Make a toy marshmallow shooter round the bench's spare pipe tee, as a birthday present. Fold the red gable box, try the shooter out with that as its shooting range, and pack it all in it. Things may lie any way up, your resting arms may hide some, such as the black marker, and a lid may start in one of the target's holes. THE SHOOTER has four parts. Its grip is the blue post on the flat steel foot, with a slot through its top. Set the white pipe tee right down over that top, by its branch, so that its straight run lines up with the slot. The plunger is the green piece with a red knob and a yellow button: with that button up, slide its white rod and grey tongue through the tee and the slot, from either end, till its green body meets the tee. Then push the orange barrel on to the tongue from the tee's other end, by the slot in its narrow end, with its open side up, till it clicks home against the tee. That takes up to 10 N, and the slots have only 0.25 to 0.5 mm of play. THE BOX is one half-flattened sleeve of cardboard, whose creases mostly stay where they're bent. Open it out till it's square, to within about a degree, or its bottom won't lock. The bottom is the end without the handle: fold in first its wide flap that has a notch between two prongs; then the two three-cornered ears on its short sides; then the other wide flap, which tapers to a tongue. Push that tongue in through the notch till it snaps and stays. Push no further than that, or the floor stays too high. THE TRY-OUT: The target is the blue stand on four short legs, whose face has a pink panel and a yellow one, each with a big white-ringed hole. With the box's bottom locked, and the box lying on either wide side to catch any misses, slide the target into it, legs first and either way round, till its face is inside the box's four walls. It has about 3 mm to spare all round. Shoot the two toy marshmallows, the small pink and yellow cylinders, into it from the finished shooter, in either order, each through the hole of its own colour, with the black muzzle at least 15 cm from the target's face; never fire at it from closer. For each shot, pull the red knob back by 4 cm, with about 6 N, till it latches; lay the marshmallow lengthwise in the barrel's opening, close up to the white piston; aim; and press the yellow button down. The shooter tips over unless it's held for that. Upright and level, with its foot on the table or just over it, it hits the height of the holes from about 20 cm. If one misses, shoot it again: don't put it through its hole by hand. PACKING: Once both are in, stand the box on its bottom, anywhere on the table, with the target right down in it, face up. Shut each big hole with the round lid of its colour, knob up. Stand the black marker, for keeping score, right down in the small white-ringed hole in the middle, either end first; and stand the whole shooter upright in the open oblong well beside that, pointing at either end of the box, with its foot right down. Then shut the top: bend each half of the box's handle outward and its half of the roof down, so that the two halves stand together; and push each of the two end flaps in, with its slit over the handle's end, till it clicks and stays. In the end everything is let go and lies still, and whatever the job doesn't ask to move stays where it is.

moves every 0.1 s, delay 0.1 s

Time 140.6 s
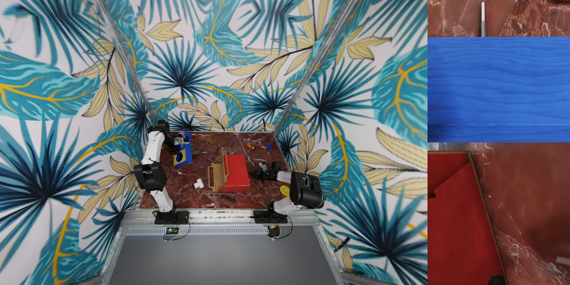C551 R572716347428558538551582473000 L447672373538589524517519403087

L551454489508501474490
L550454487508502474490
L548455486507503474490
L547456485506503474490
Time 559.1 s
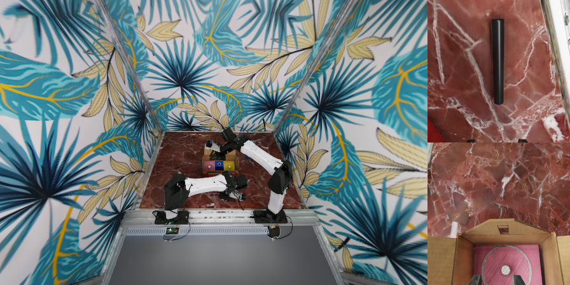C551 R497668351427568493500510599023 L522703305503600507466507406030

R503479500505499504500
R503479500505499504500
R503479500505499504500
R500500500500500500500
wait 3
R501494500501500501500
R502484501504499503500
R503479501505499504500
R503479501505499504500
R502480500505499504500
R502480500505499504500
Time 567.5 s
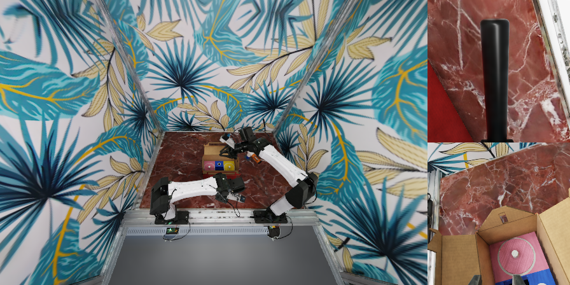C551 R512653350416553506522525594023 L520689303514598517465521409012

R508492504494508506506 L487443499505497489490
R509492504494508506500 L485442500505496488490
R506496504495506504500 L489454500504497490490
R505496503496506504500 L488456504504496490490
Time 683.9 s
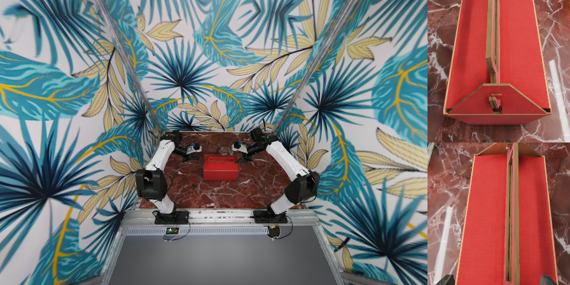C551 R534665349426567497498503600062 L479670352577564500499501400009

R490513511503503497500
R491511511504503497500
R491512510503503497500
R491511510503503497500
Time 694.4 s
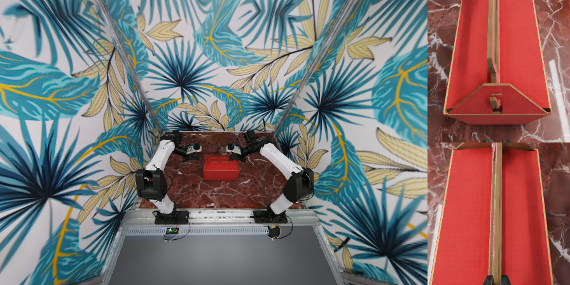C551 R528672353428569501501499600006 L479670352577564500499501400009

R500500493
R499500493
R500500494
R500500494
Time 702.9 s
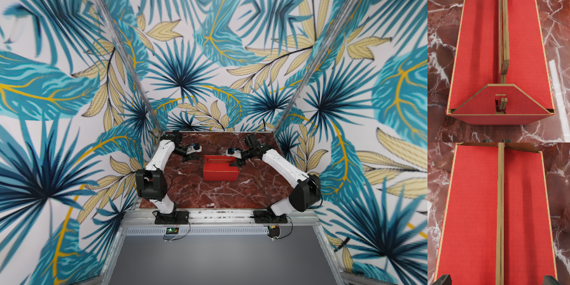C551 R528673349428569508501489599066 L479670352577564500499501400009

R500498502
R499498502
R499498502
R499498502
R499498502
R500498502
R500498502
R499498502
R499498502499500500490
R499499503496500500490
R500499503494500500485
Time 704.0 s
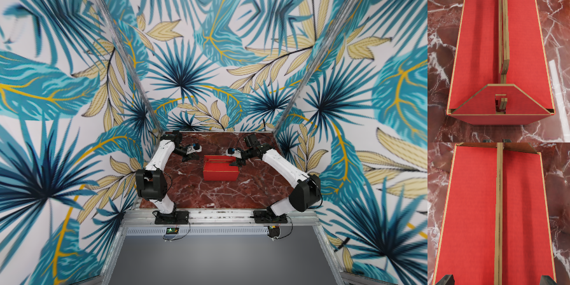C551 R528672350428569508501489599059 L479670352577564500499501400009

R500503502491499499490
R501506499489499499484
R501506497489499499489
R501506496491499499494
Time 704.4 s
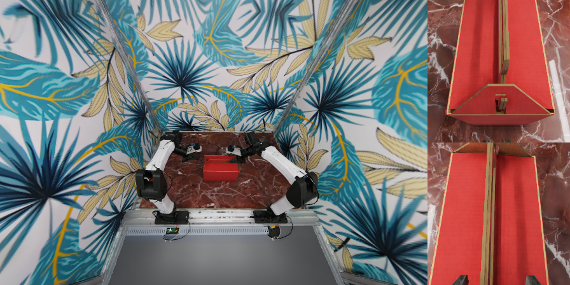C551 R527671352428569505501494600040 L479670352577564500499501400009

R501505496494499499500
R500504496496499499500
R500504497497499499500
R500504498497500499500
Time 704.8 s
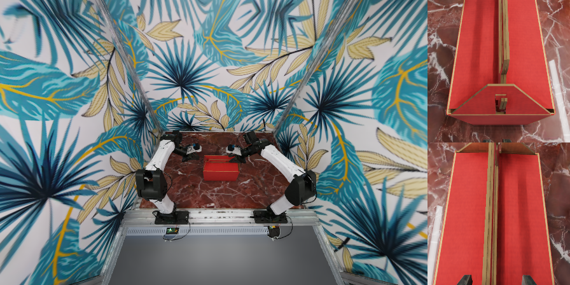C551 R528672351427569502501498600037 L479670352577564500499501400009

R500504498
R500504498
R501504498
R501504499
R501504499
R500504498
R500504498
R501504498
R501504499498500499474
R501504499498500499474
R501504498498500499487
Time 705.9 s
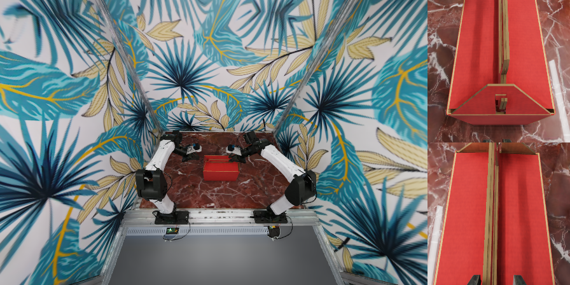C551 R528672351427569502501498600018 L479670352577564500499501400009

R501504499
R500504498
R500504498
R501504499
R501504499
R501504499
R501504499
R501504499
R501504499
R501504499
R501504499
R500504498
R500504498
R501504499
R501504499
R501504499
R501504499498500499540
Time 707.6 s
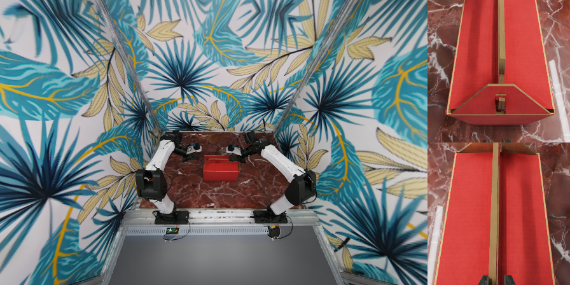C551 R528672351427569502501498600011 L479670352577564500499501400009

R501504499498500499540
R501504499498500499536
R500504498498500499516
R501504499498500499508
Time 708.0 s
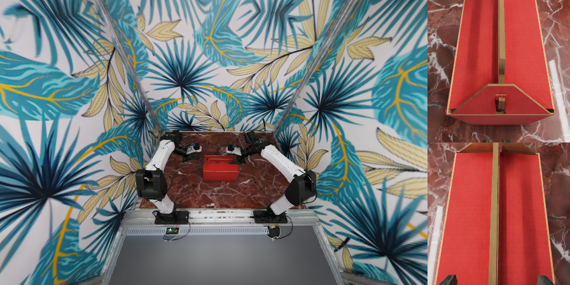C551 R528672351427569502501498600062 L479670352577564500499501400009

R501504499
R501504499
R500504498
R508497498
R516491497
R522484496
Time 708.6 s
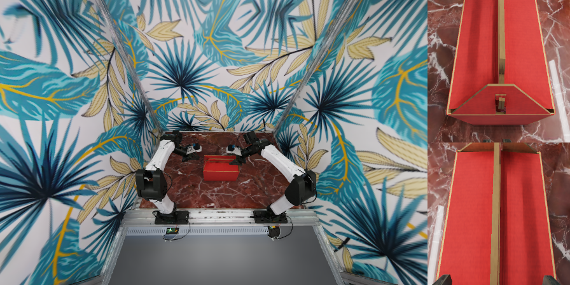C551 R529671351428569501501499600066 L479670352577564500499501400009

R524479495
R525479491
R528480489499497501500
R532486489499497502484
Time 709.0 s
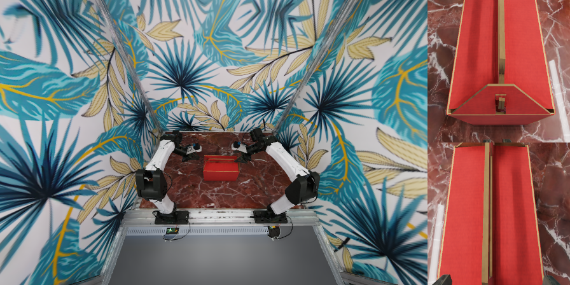C551 R537666353428569503504500600066 L479670352577564500499501400009

R534488489500496504484
R534492488500496505482
R530492488501495505490
R519493488501495504495
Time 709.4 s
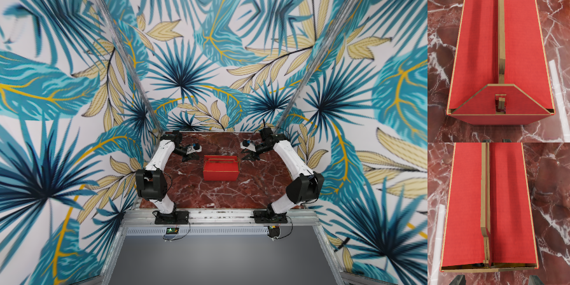C551 R549664353426567504506501600044 L479670352577564500499501400009

R512499488501495503500
R508504490500495503500
R508508491499496502500
R506509491498497502500
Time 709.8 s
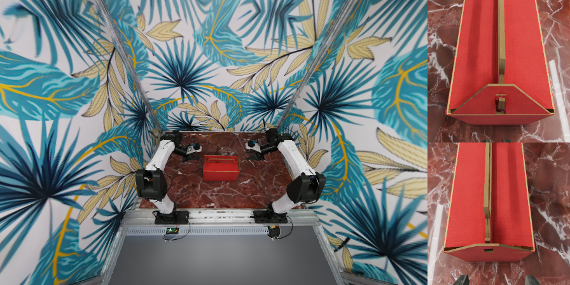C551 R554664353424565504503497600041 L479670352577564500499501400009

R503512490497498501468
R502513491496498501468
R501513492497498501485
R502512493
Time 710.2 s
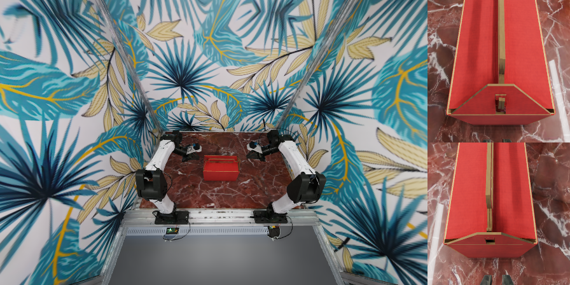C551 R556666352424565503503498600009 L479670352577564500499501400009

R502513494
R502512494
R500508494
R499506494
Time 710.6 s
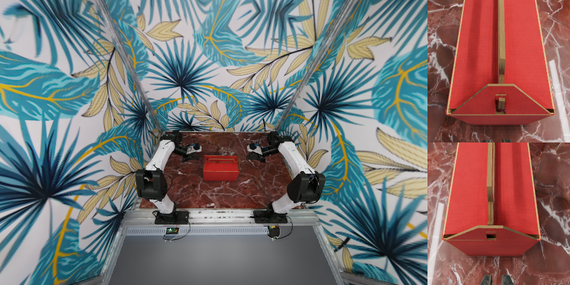C551 R557669352424565503502498600009 L479670352577564500499501400009

R499504494
R499504494
R499504493497499501500
R499504493497499501500
R499504493497499501500
R499504493497499501500
R499504493497499501500
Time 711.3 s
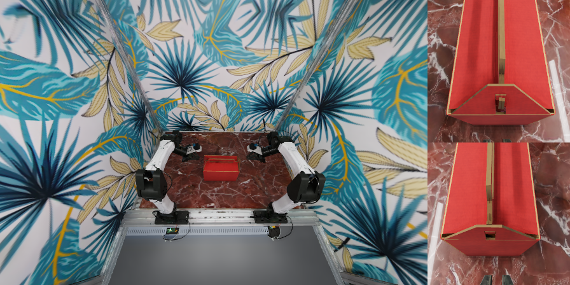C551 R557669352424565503502498600009 L479670352577564500499501400009

R499503494
R499502495
R500501496
R500501497
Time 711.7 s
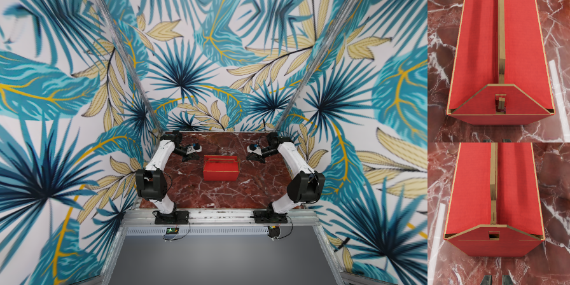C551 R556670351423564502502499600009 L479670352577564500499501400009

R500500497
R500500497
R500500497
R500500497
R500500497
R500500497
R500500498
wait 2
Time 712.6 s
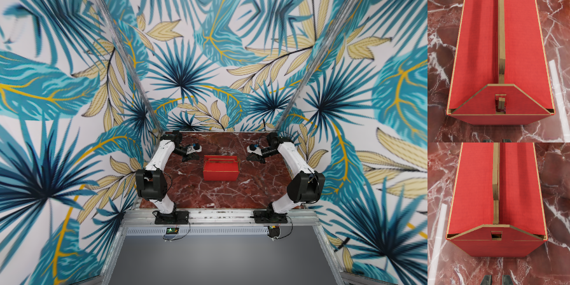C551 R556670351423564501501500600009 L479670352577564500499501400009

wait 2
R492503500 L510503499
R484505500 L520506498500501500500
R478506501 L524506498
R474504503 L523501499
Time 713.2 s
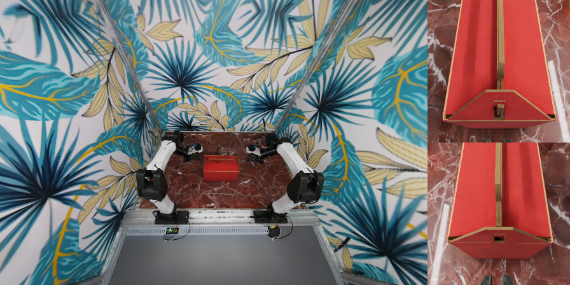C551 R554672350423564499501502600009 L482672351577564498498499400009

R478500505503502500500 L518498502
R482497507503503499500 L516498503502498501500
R485497508503503499500 L515502503
R485497507503503499500 L515505503
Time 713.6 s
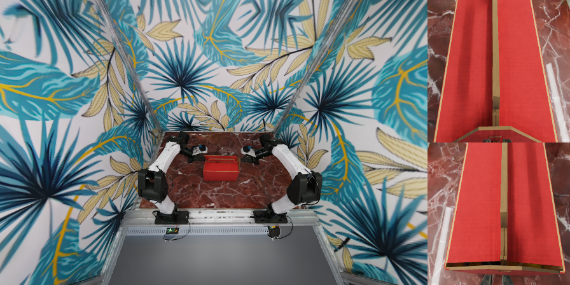C551 R547673349423563498499502600009 L489672351577563497497499400009

R486500506503503498500 L514508503
R486501506503503498500 L514509503
R485503505502502498500 L509506503502498501500
R486504506502502498500 L505503503503498501500
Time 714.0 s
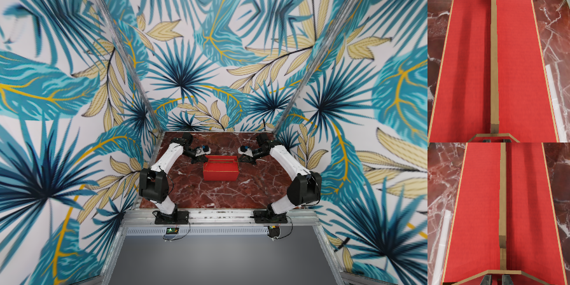C551 R543673349422563498500503600009 L493674350577563497498498400009

R488506507503502498500 L504503503
R489508507503502497500 L504503503
R492507507503503497500 L504503503
R496504508503503497500 L504503503
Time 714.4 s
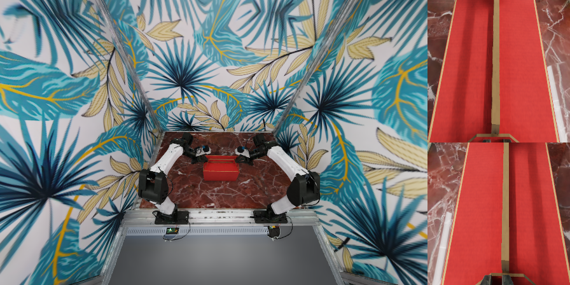C551 R539674349422562498499503600009 L493674351577563498499498400009

R498503508503503497500 L504503503
R498503508504502497500 L504503503
R509500507504502497500 L494499503
R519497507504501497500 L483496503
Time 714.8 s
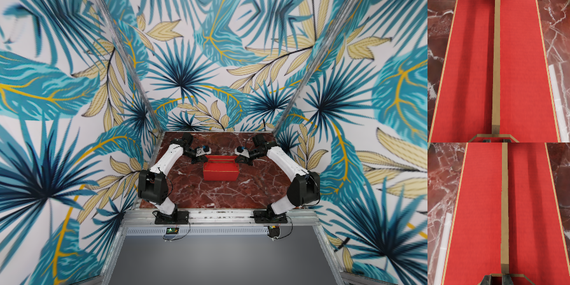C551 R538675349422562498500504600009 L493674351577564499500499400009

R526494506504501497500 L475493502
R527492505504501497500 L471491501
R521490503504499498500 L473490500
R512491502504498499500 L482492498
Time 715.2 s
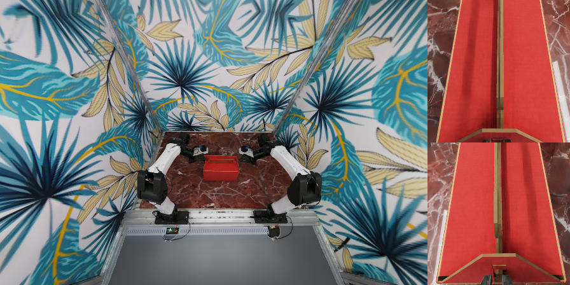C551 R546674350423564501504503600009 L487673352576565501500502400009

R509491502504498499500 L485493496497502499500
R508491503503498499500 L487493496496502498500
R509490504503499500500 L486492497497501498500
R509491505503499500500 L486492497497500498500
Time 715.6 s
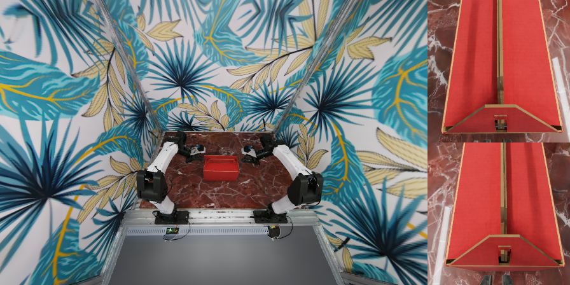C551 R549673349423564500502502600009 L484672352575566501498503400009

R508493504 L487492496497500498500
R508494504 L487491497497500498500
R507494505 L488491498497500497500
R504496505 L491492498497500497500
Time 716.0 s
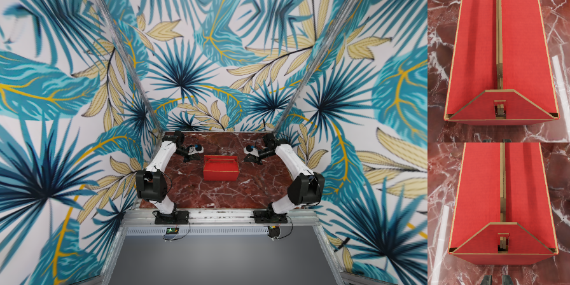C551 R553671349423564501502502600009 L481671352575566501498503400009

R501496505 L494494497496500497500
R499497505 L496493497496500497500
R499497506 L496493497497500497500
R499497506 L496493498497500497500
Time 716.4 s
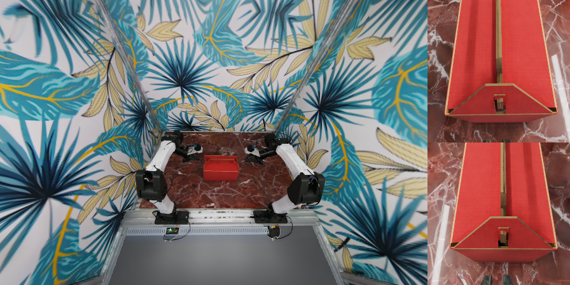C551 R554671349423564500502502600009 L480671352575566500498503400009

R499497506 L496493498497500497500
R499497506 L496493498497499497500
R500497505 L496493498497499497500
R500498503 L496494498497499497500
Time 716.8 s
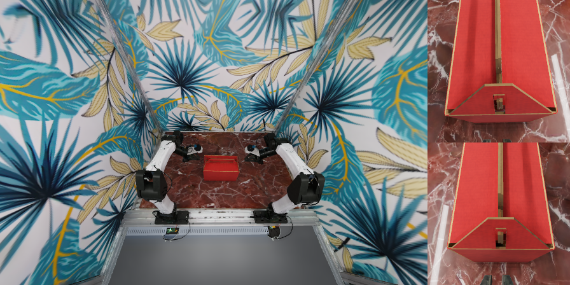C551 R554671350423564501502501600009 L480671352575566500498503400009

R500499502 L496494498497499497500
L496494498497499497500
L496494498497499497500
L496494498497499497500
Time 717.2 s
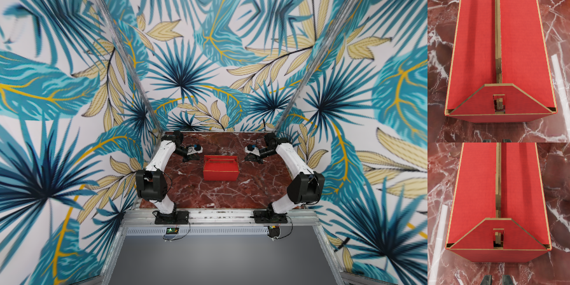C551 R554671350423564501502500600009 L480671352575566500498503400009

L497494498497499497500
L499495498498500498500
L501497498
L501499499
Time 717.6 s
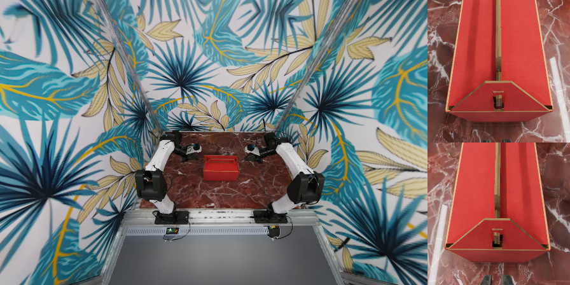C551 R554670351423564501502500600009 L479670352576565500499501400009

hold
hold
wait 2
R507498501499507499506 L493497500498493500505
R514496501499514498506 L486495500498487501505
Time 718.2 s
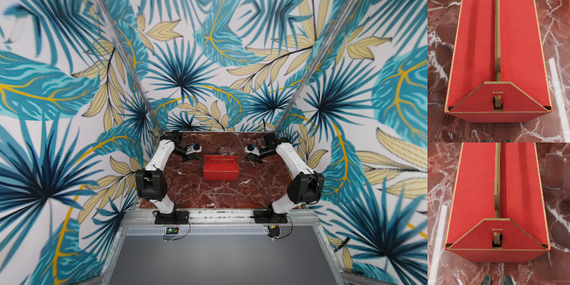C551 R554670351423564501502500600010 L479670352576565499499501400010

R519494501498519497533 L480493500497481502533
R523494499498522496530 L477491498498477503531
R522496500497522495540 L478492499498477503540
R521501501496520495531 L480495500498479504531
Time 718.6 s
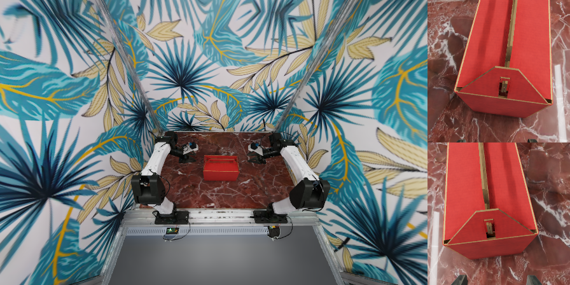C551 R558667351424564512517501599050 L473667352576565510515498401050

R519503502496518495518 L482499502497482504518
R514505502497513495500 L487502503498487504500
R512505501497512495507 L488502502498488504507
R512504500498511496507 L487502501499489504507
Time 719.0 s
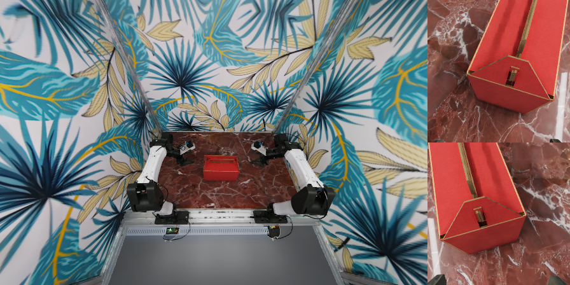C551 R562666351428566521531504595075 L469666352573566519529495405075

R514504500498512496500 L486500500500488505500
R515503500499512495500 L486499500500488505500
R514503501499512495500 L486499500500488505500
R511504500499509495500 L489501501500490504500
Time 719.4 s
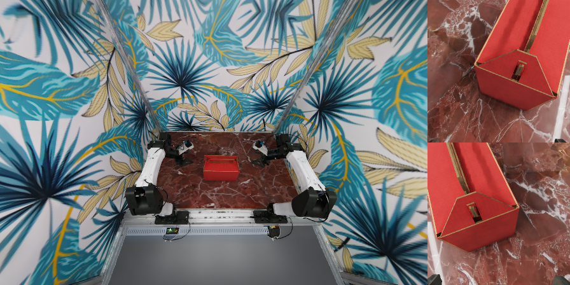C551 R565665351430567525539506592080 L467665351570567524537494407080

R509505500499507496500 L491503501500493504500
R507506500500505496500 L494503501501495503500
R506506500500504496500 L494503501501496503500
R505506500500504496500 L494503501501496503500
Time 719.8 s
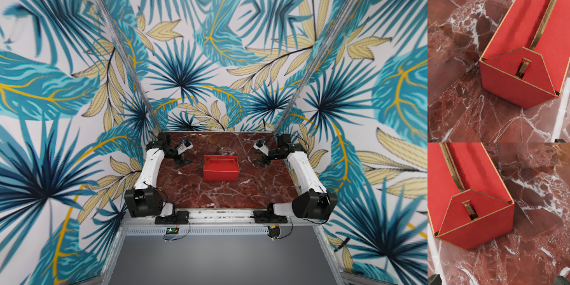C551 R566665351432568527543506590080 L466665352569568526541493409080

R505505500501504497500 L495503501502496503500
R505505500501504497500 L495503501502497503500
R506505500501503497500 L495502500502497503500
R505504500501503497500 L495501500502497504500
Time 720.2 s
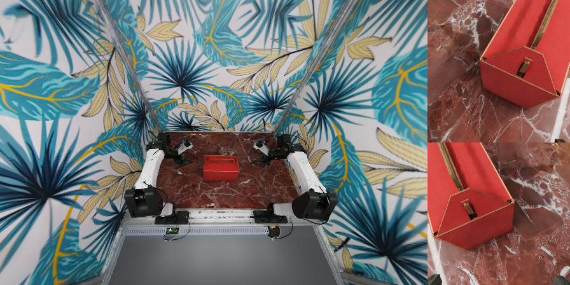C551 R566665351432568528543507590080 L465665352569568526542492409080

R505504500501503497500 L495501500502497504500
R504504500501503497500 L495501501502497503500
R504504500501503497500 L495501500502497503500
R504504500501503497500 L495501500502497503500
R505504500501503497500 L495501500502497503500
R505504500501503497500 L495501500502497503500
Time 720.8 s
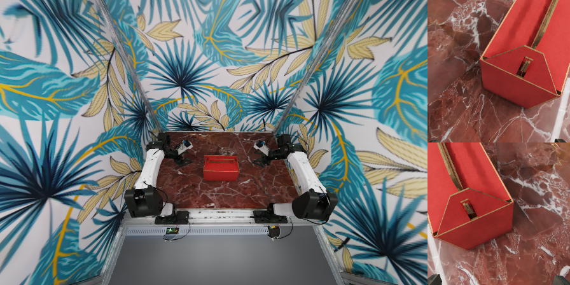C551 R566666351432568528544507590080 L465666352568568526542492410080

R504503500501502497500 L495501500502497503500
R504503500501502497500 L496501501502498503500
R504503500501502497500 L497501501
R504503500501502497500 L498501502
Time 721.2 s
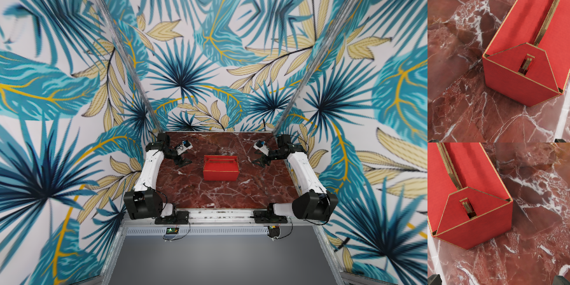C551 R566666351433568528544506590080 L465665351567569528543495410080

R503503500501502497500
R503503500501502497500
R503502500
R503502501
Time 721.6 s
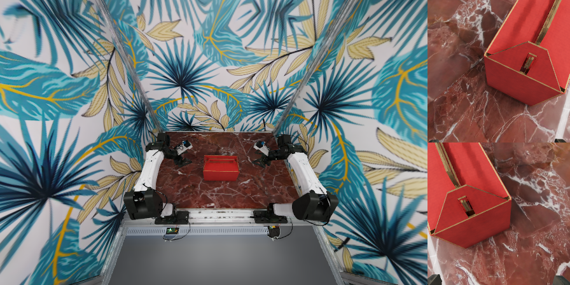C551 R567666351434569529545505589080 L464666352566569529544495410080

R503503500
R502502500
R502502500
R502502500
R502502500
R502502500
R502502500
R502502500
R502502500
R502502500
hold
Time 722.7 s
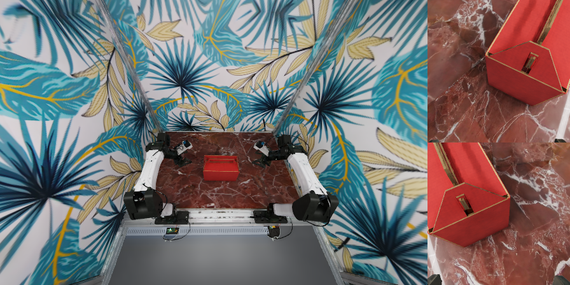C551 R567666351435570530546505589080 L464666352566569529544496410080

hold
hold
hold
hold
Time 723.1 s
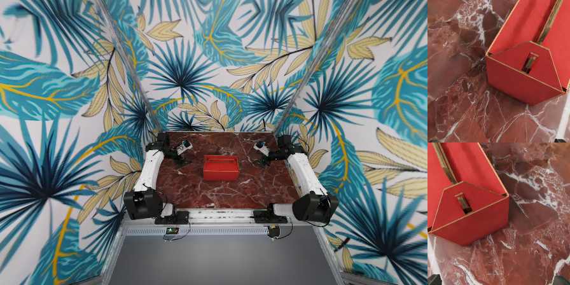C551 R567666351435570530546504589080 L464666352566569529544496410080

hold
hold
hold
hold
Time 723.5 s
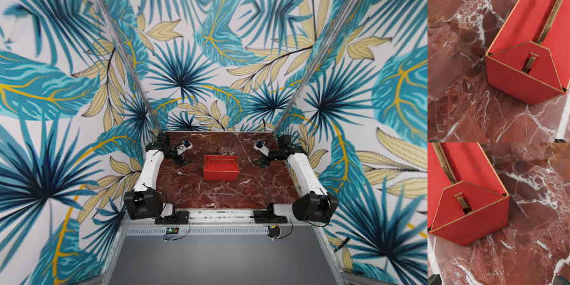C551 R567667351435570530546504589080 L464666352566569529544496410080

done
